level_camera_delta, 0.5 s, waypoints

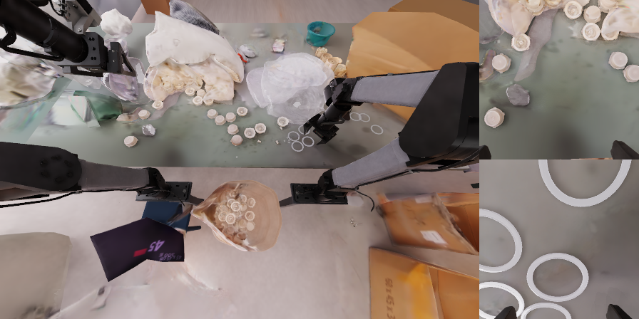R 328 521 331, 0 100 0, 62 0 -78, 69. L -350 244 372, 1 87 49, 100 0 -1, 92. Camera 565, -1 92 39, 100 1 0

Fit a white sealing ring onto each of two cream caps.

R499528503500500499499
